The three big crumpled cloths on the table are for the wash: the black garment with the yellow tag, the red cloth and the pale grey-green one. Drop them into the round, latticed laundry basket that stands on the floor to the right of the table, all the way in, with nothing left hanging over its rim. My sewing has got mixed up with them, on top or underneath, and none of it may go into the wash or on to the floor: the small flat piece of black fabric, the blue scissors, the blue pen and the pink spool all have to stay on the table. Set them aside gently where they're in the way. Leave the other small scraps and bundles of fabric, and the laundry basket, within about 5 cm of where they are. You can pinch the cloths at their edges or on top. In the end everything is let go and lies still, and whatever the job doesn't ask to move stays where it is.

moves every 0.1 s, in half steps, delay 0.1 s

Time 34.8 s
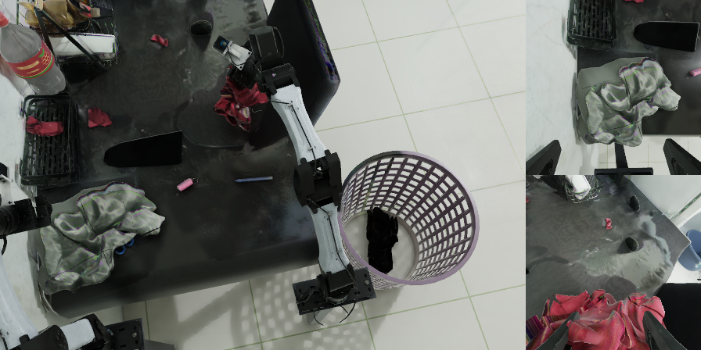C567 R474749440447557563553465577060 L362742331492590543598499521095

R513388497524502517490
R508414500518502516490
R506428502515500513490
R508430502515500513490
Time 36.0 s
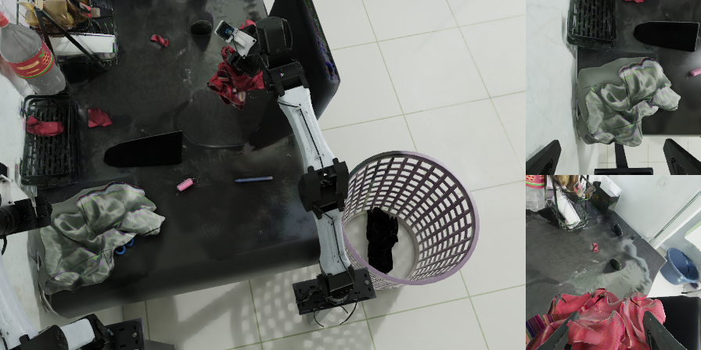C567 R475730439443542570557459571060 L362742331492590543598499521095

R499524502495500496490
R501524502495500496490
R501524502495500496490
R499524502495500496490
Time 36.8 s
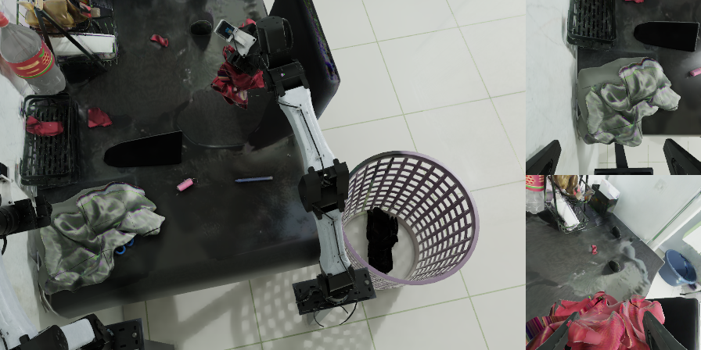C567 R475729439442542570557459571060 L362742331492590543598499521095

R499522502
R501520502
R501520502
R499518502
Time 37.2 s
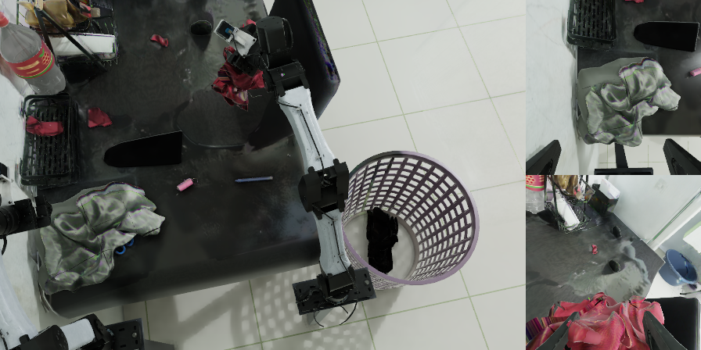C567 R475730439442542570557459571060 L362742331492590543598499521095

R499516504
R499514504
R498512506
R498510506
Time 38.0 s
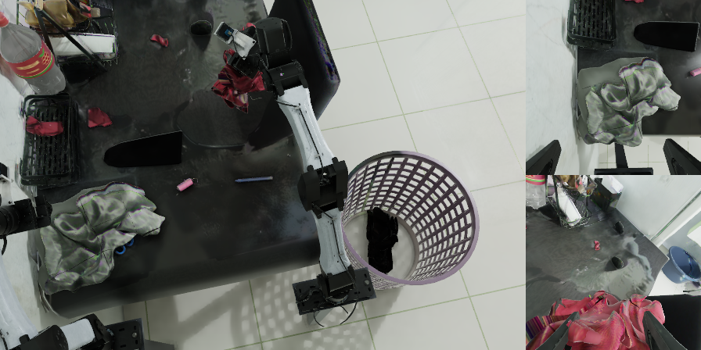C567 R475733439443545569556460573060 L362742331492590543598499521095

R500492500
R502492501
R500492500
R500492500
R522492473496508501490 L501500496
R544492448488516499490 L500498492502498501500
R577488403478528498490 L502498484504496501500
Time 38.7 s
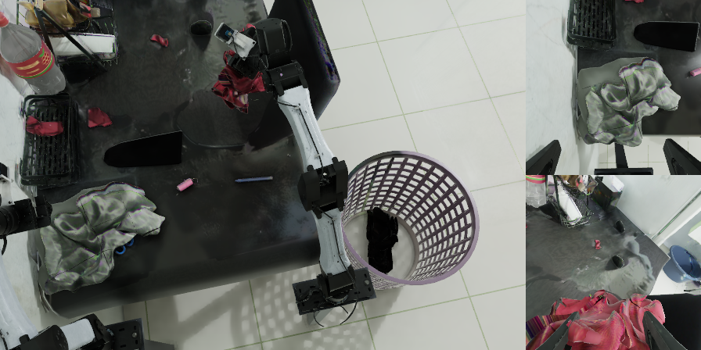C567 R476736438444548568556462573060 L362742331492590543598499521095

R605452371475538499490 L504496478504494501500
R621430349475546499490 L505494474507492504500
R627432344473548499490 L503488474509490505500
R630466347465550499490 L499490473509490505500
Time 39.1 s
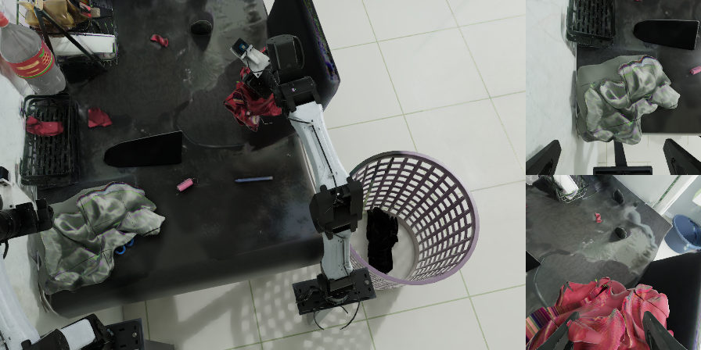C567 R487736424456558568564468570060 L363742329492590543598499521095

R633502350455552496490 L496490476509488505500
R641526359448554494490 L496492476507488504500
R645532360446554493490 L494492478509486505500
R652528364449556496490 L492492477509486507500
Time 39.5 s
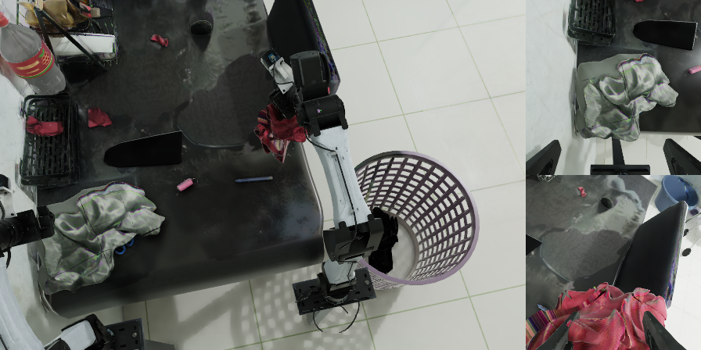C567 R509729403475570567580476555060 L365741325490589545597498524095

R656520367457558498490 L491492474509486507500
R657510378471566506490 L490490476509486507500
R654508387481570509490 L490490476509486507500
R652516401486574513490 L490492476509486507500
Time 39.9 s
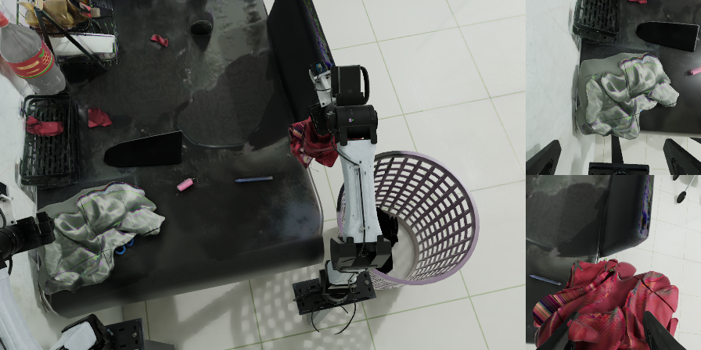C567 R532732391492581558592483535060 L366741322488588547596499527095

R652522418490574514490 L490492476509486507500
R652530439491574516490 L490492476509486505500
R653530450493574517490 L490490476509486505500
R644536461496572515490 L490492476509486505500
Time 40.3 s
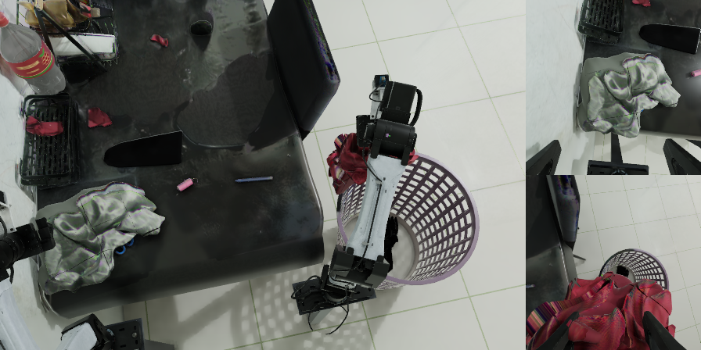C567 R560734380511584554599489497060 L366740318485586549595500530095

R636546474495572517490 L492492477509486507500
R628566488495572517490 L494494476509486507500
R625576491498576516490 L492494475509486507500
R615592491499568512490 L492494475509486505500
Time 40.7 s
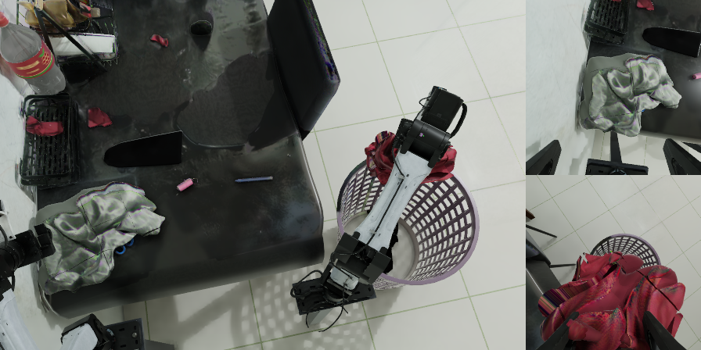C567 R587741374526587543590495456060 L366739315482584551594500534095

R610600491502560509490 L492492477509486505500
R599622495500540506490 L492494477507486504500
R591638501501526502490 L494494478507486504500
R571652505502514501490 L492496475507486506500
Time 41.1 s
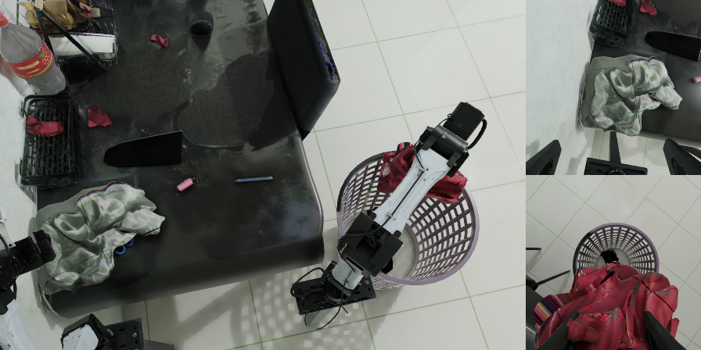C567 R603759371530590531575498434059 L366738311479582553593500538095

R555656511504508499490 L493496473505486505500
R539656517505504497490 L494496471505486505500
R532656519507502498490 L494498471505486504500
R528660520507500498490 L494500469505486504500
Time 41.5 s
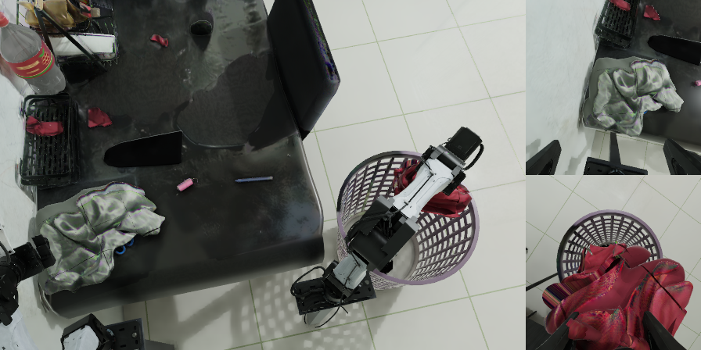C567 R610786369529592526571498429059 L366737308475580555591501541095

R526660518507500496490 L497500468503486503500
R525644515507500496490 L499500473504488501500
R522626517507500496490 L499502473502490501500
R522592517508500494490 L499506475500490500500
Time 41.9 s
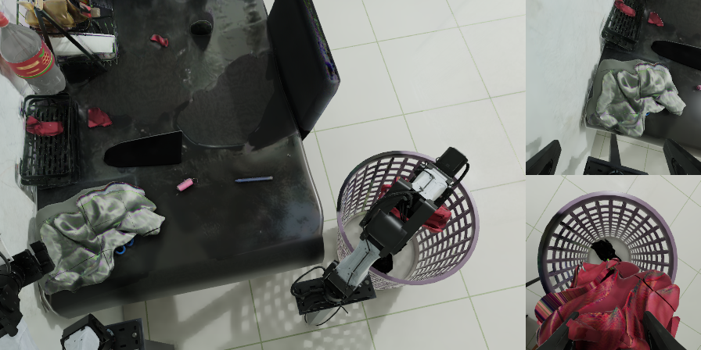C567 R611813369527593523570498429059 L366736305471577556589501545095

R518574516508500494490 L502506478500492500500
R510552509507500496490 L502508484
R505540504 L502508484
R499528498 L502506486
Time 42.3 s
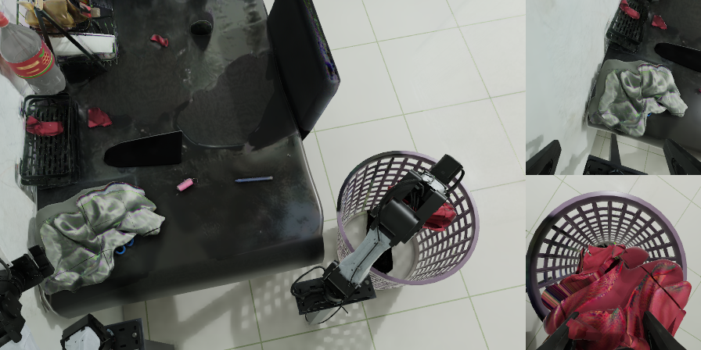C567 R615824371530592526570497428059 L366736303468576557588501548095

R493520494 L501508488
R488516490 L501506490
R486518490498500506490 L503506490
R484518489496500505490 L504504493
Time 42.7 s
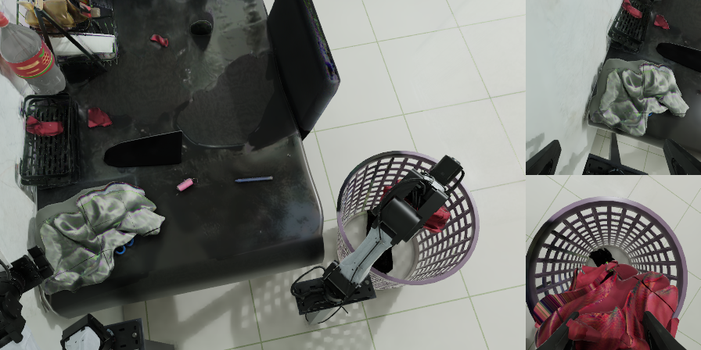C567 R616825372532591527569497428059 L366736302468576556587501549095

R486516490496500505490 L504504495
R486516490498500506490 L501502496
R490512493
R493508496
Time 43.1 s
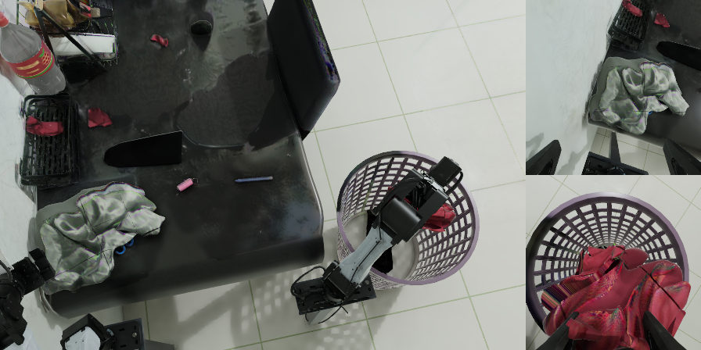C567 R615827371531591527569498428059 L366736301468577556587501549095

hold
hold
hold
hold
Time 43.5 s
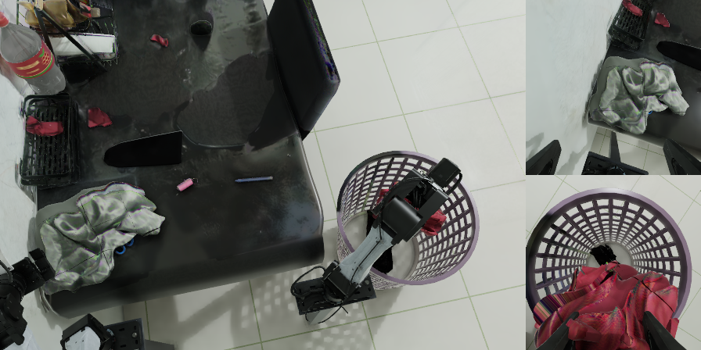C567 R614828371529592527570499428059 L366737301468577555587501549095

hold
hold
hold
hold
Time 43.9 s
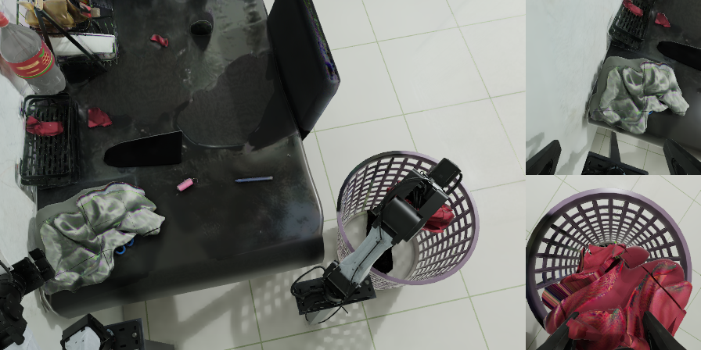C567 R614828371529592527570499428059 L366737301468577555587501549095

hold
hold
hold
hold
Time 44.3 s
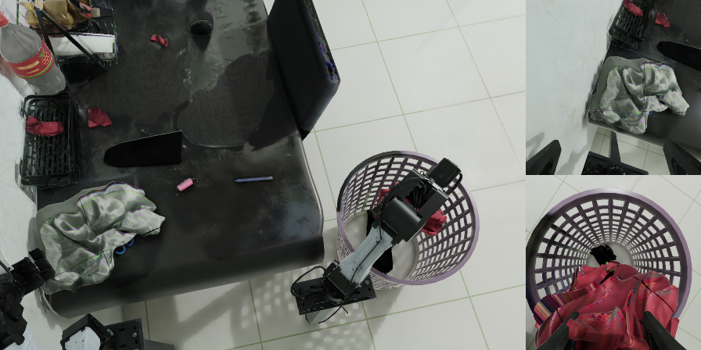C567 R614828371529592527570499428059 L366737301468577555587501549095

hold
hold
hold
hold
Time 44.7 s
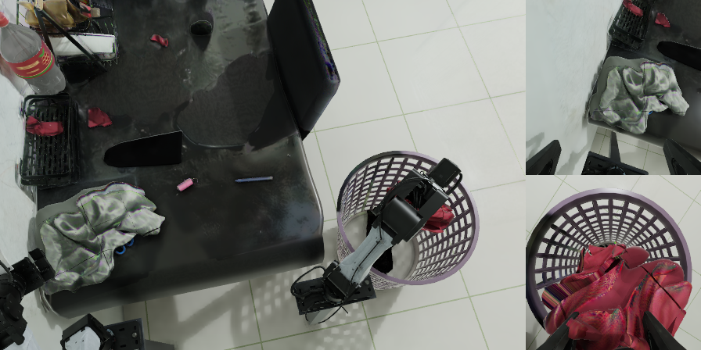C567 R614828371529592527570499428059 L366737301468577555587501549095

hold
hold
hold
hold
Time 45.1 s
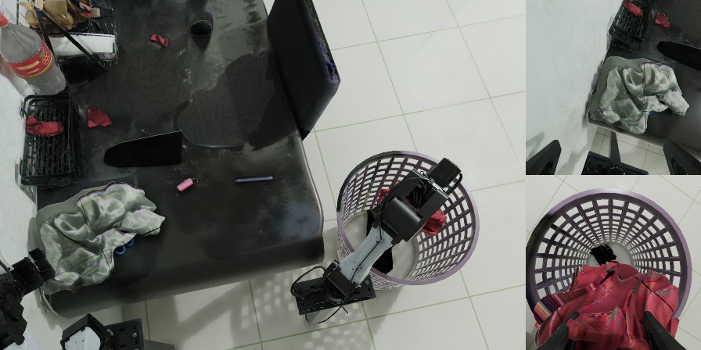C567 R614828371529592527570499428059 L366737301468577555587501549095

hold
hold
hold
hold
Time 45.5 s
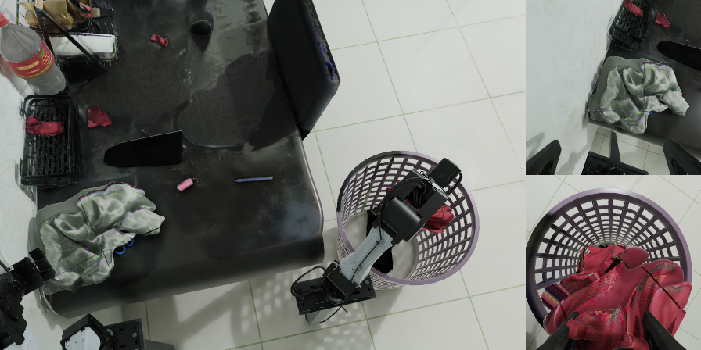C567 R614828371529592527570499428059 L366737301468577555587501549095

hold
hold
hold
hold
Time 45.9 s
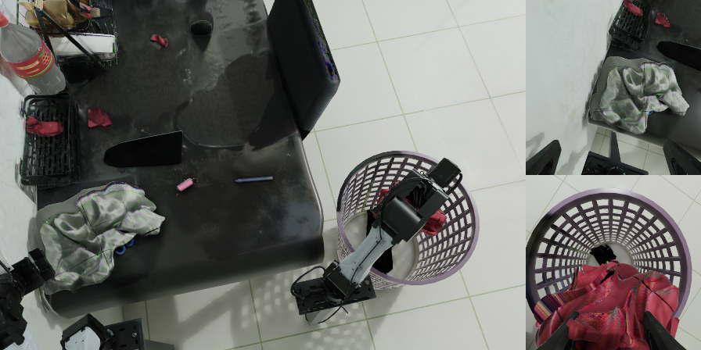C567 R614828371529592527570499428059 L366737301468577555587501549095

hold
hold
hold
hold
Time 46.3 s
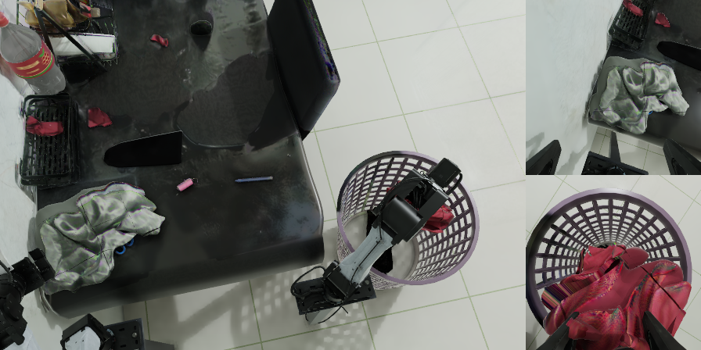C567 R614828371529592527570499428059 L366737301468577555587501549095

hold
hold
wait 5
R498482499500496500515
R496464499500492500515
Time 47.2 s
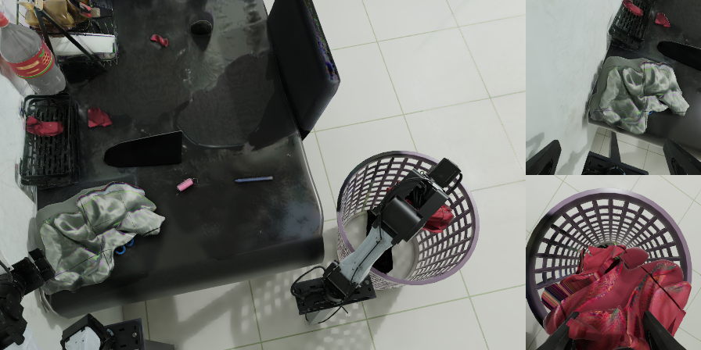C567 R614828371529592527570499428060 L366737301468577555587501549095

R490426499501482502514
R484386500501474502500
R461342506506464502500
R436320513508454502500
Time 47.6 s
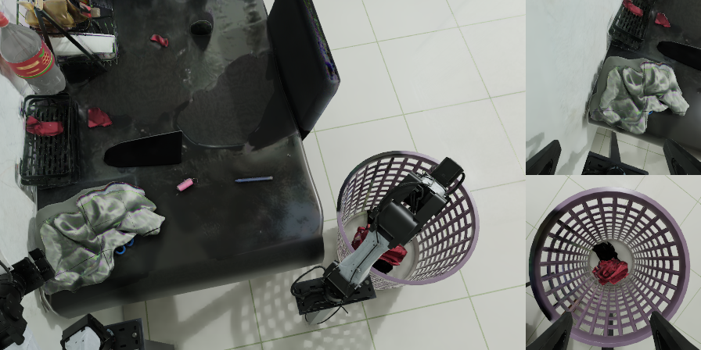C567 R613824370527592528573500431073 L366736301468577555587501549095

R389340512507448504500
R352372510502446509500
R316412511499444512500
R301440505496448513500
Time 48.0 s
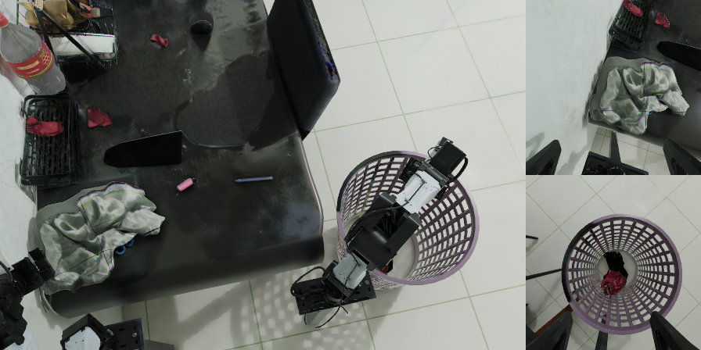C567 R600795375522588541587501450073 L366736301468577555587501549095

R300458494494452513500
R305460491495456511500
R311456491497460512500
R316456488499464510500
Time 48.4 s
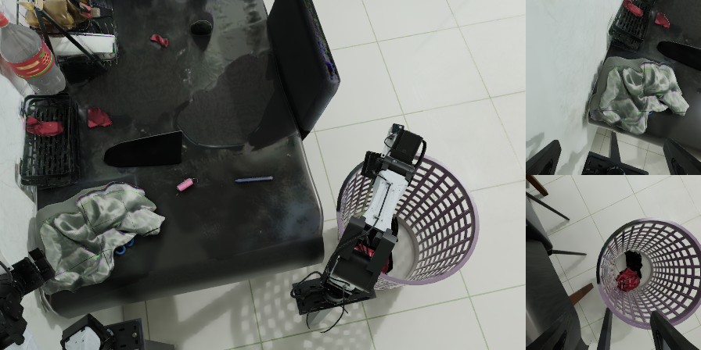C567 R574788378509588546596503474073 L366736301468577555587501549095

R319460478497466510500
R325466472496468507500
R331470465496470505500
R338470463497472503500
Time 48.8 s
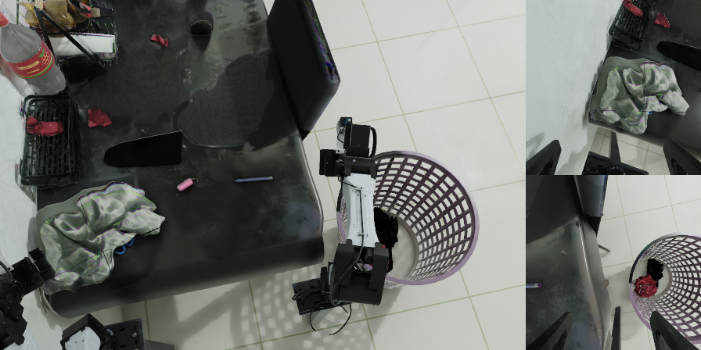C567 R538781380491587548600509503073 L366736301468577555587501549095

R342466462501472502500
R346462463503474503500
R348458466507474504500
R347454469510474503500
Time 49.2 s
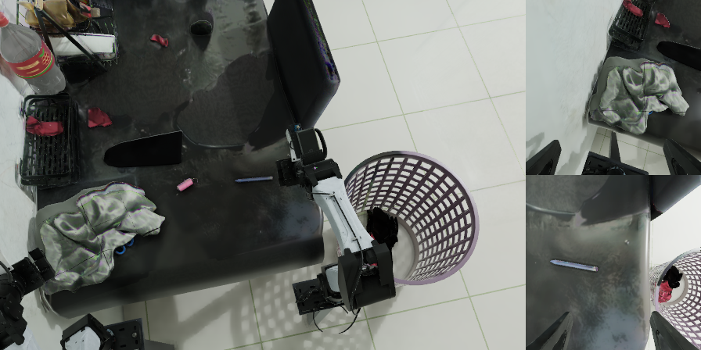C567 R509780374478587544596511526073 L366736301468577555587501549095

R347464468508474502500
R345472469508474502500
R345474467510474503500
R340470470513474506500
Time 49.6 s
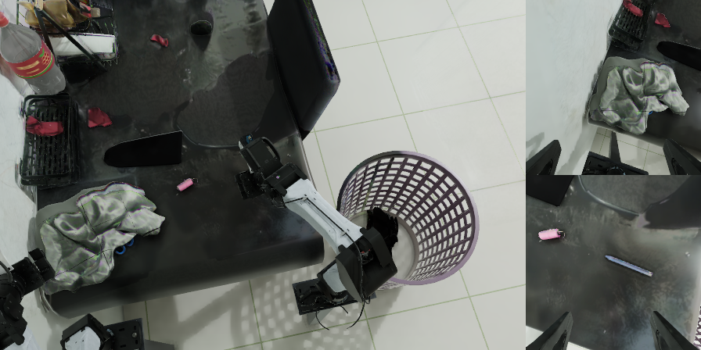C567 R482778365469587538588511546073 L366736301468577555587501549095

R334466470514474508500
R331466471514474510500
R330466471514472510500
R330468469514470510500
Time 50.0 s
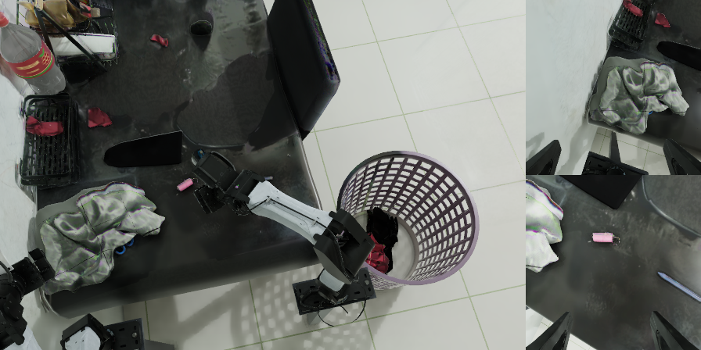C567 R456778357461586533577511563073 L366736301468577555587501549095

R329468467514468510500
R328470462514466510500
R326470460514464510500
R328472456514462508500
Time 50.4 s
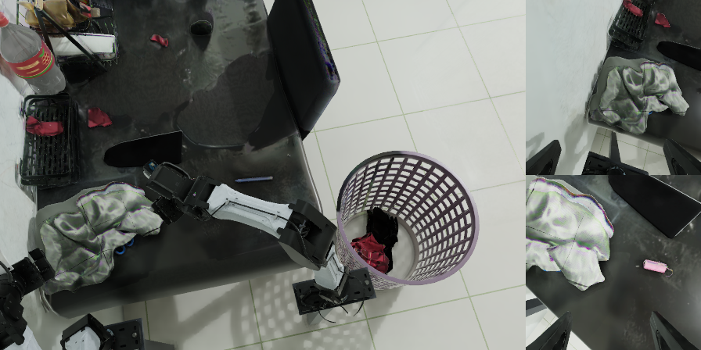C567 R431777352453584528566511574073 L366736301468577555587501549095

R329476450513460506500
R335484443510458503500
R350518441507456498500
R365550439506456493500
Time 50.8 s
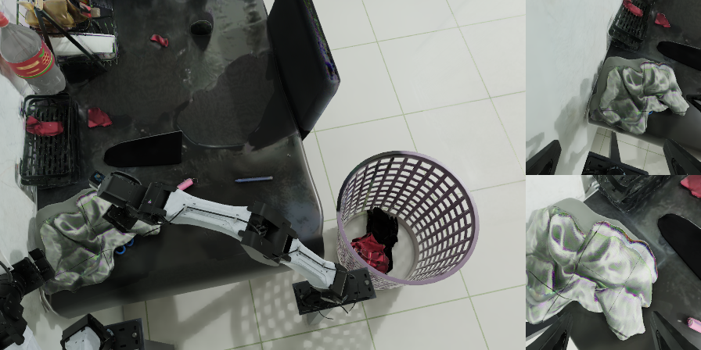C567 R401773346442578525550510586073 L366736301468577555587501549095

R414594451503466488500
R457620461502478486500
R493618473500486485500
R487594486503492497500
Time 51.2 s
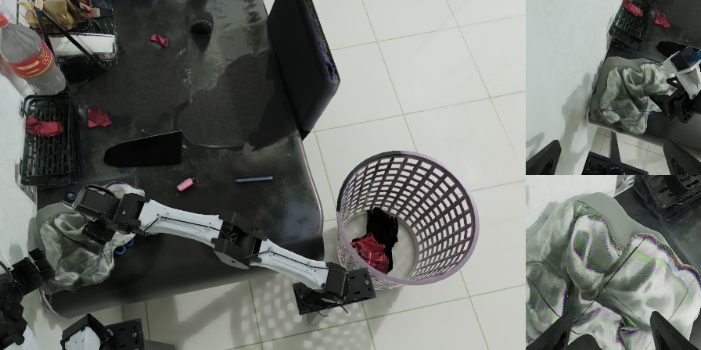C567 R383788340441579516536508593073 L366736301468577555587501549095

R478578490503492505500
R476572491504494507500
R474568491504494507500
R482576491503494503500
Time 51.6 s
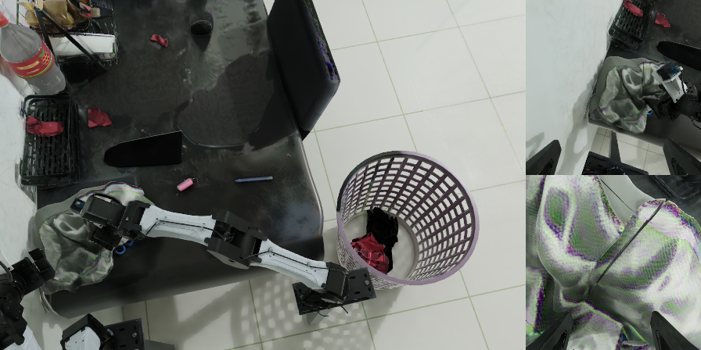C567 R383799339442580516536507593073 L366736301468577555587501549095

R489590487501494498500
R496604486500494494500
R502600484499494489500
R507598483497494487500
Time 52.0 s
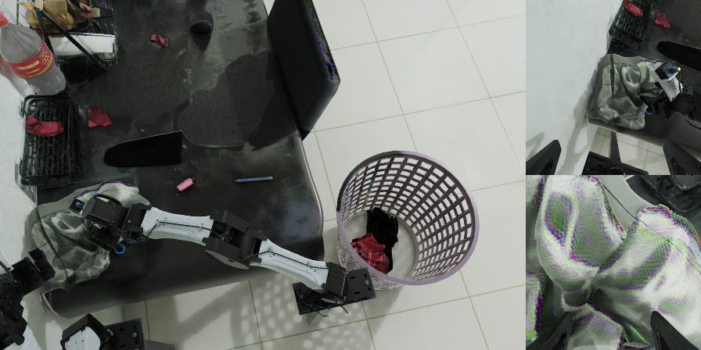C567 R379800340436575517535508593073 L366736301468577555587501549095

R509596482496494484500
R512596480497494482500
R514596481497496482500
R514596481497496482500
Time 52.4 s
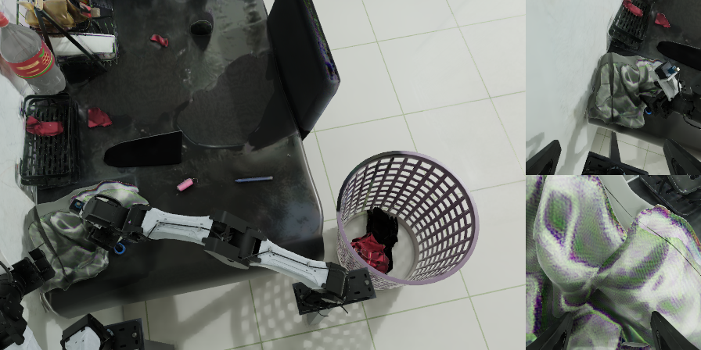C567 R378800341435573518534508594073 L366736301468577555587501549095

R514596481497496482500
R516596482497496482500
R516596482495496480500
R516596480495496480500
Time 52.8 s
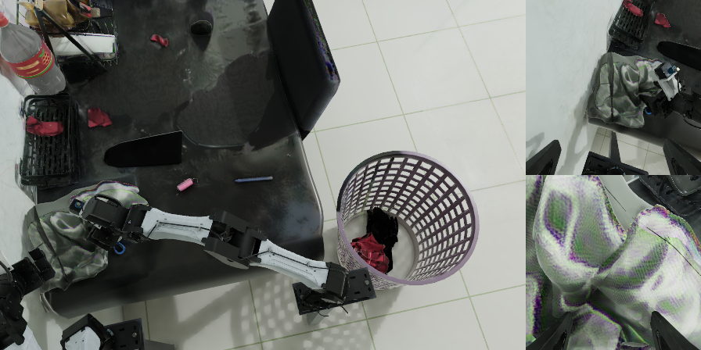C567 R378800341434573518534508594073 L366736301468577555587501549095

R518594480495496480500
R518594480495496480500
R518594480495496480460
R518594480495496480460
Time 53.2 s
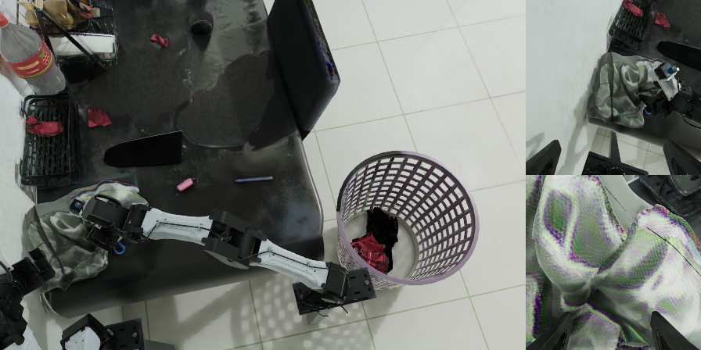C567 R378800341434573518534508594064 L366736301468577555587501549095

R520596481496496478460
R524596480496496476465
R528598483496496476475
R531600486495498474491
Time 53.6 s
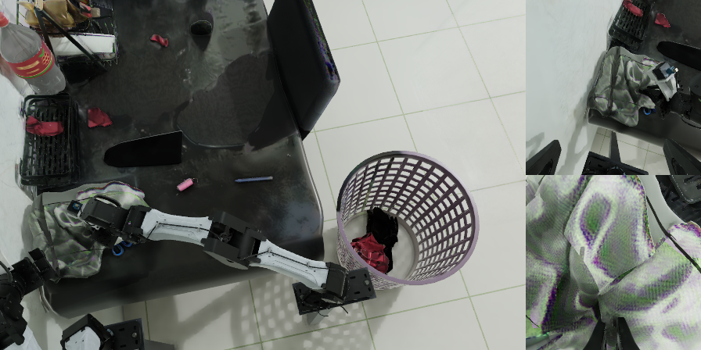C567 R376800340432571517532509594010 L366736301468577555587501549095

R531594486495498474491
R531592486495498474491
R533554486496498478491
R532516488497498482491
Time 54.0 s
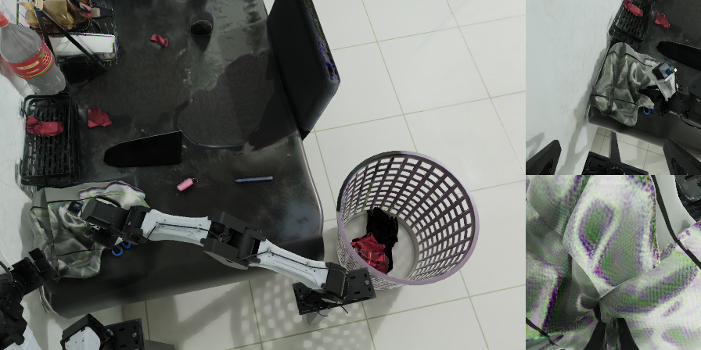C567 R376800340431571517532509594009 L366736301468577555587501549095

R532464490499498487491
R533410493500498494491
R533360495502498501491
R530310496504498507491
R522264496508498523491
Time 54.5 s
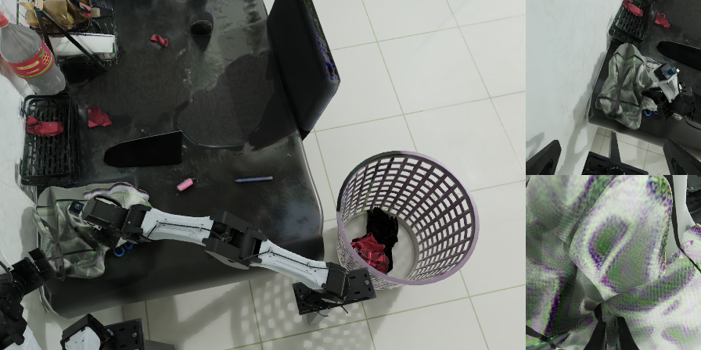C567 R379799339436575516533509594009 L366736301468577555587501549095

R519228497511498534491
R530212496513498543491
R535208495516498548491
R541228495516498548491
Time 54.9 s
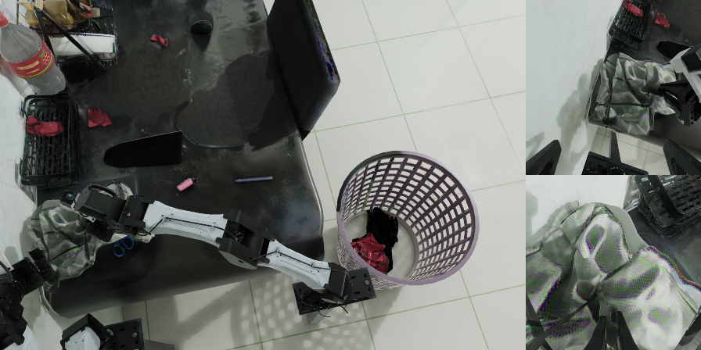C567 R382775338431570517532509594009 L366736301468577555587501549095

R543254493514498546491
R541298493513498537491
R538332496512498532491
R532370498509500526491
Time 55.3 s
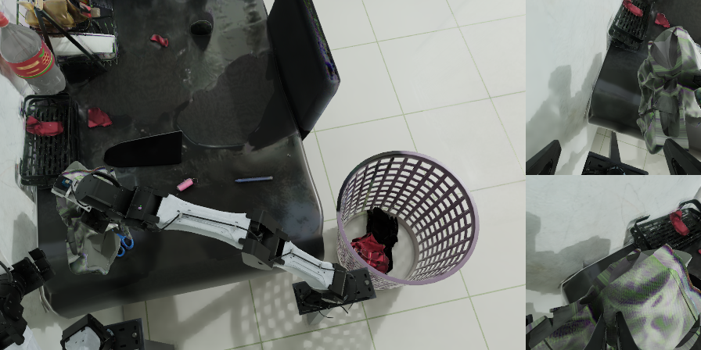C567 R385750337421558519531510595009 L366736301468577555587501549095

R525390499509500521491
R523396500509500521491
R521398500509498521491
R521398500509498521491
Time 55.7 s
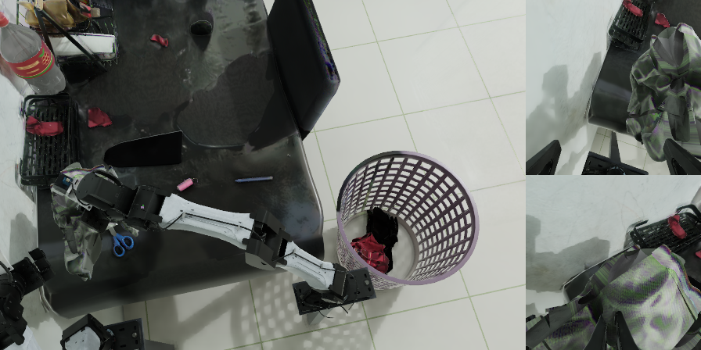C567 R386748337420557520531510595009 L366736301468577555587501549095

R521398500509498521491
R521402500507500519491
R516416500506500516491
R510442501504500514491
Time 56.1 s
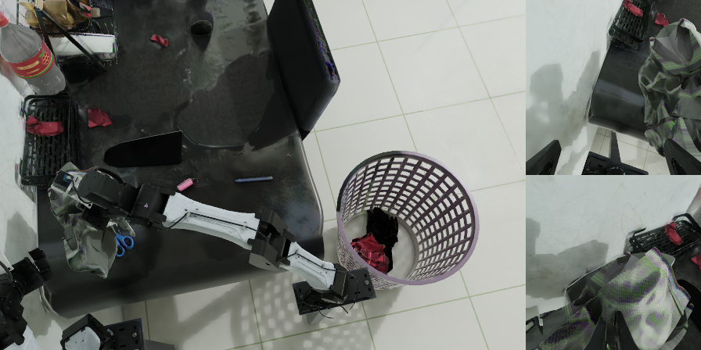C567 R387742337418554520530510595009 L366736301468577555587501549095

R502466501502500509491
R496486499
R494496500
R494498500
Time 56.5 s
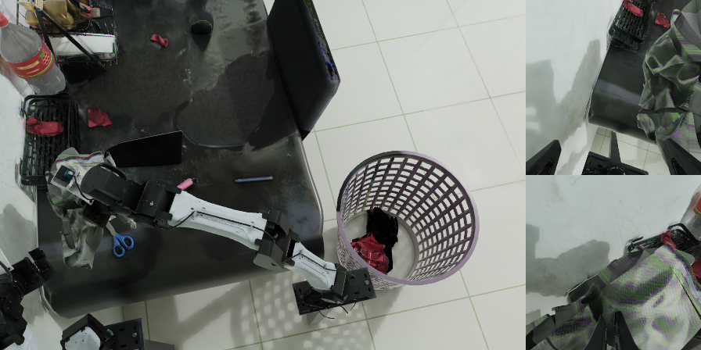C567 R389735337416550521530509595009 L366736301468577555587501549095

R494496500
R494496500
R494498500
R494502500
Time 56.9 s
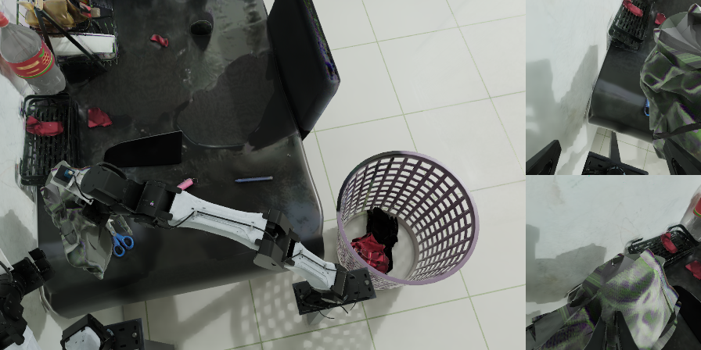C567 R389734337416549521530509595009 L366736301468577555587501549095

R494506500
R496508501
R496508499
R496508499
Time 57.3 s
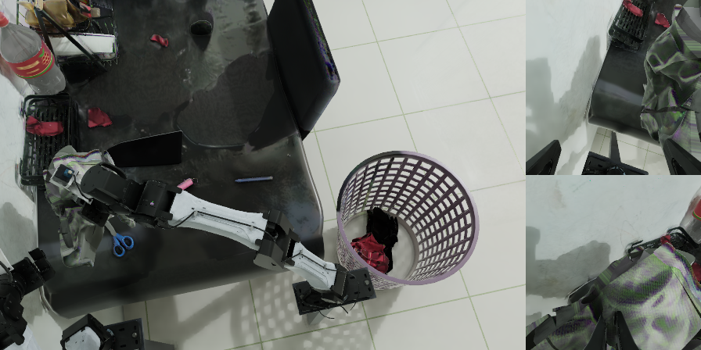C567 R389733337415548522530510595009 L366736301468577555587501549095

R496510499
R498510499
R498510499
R498510499
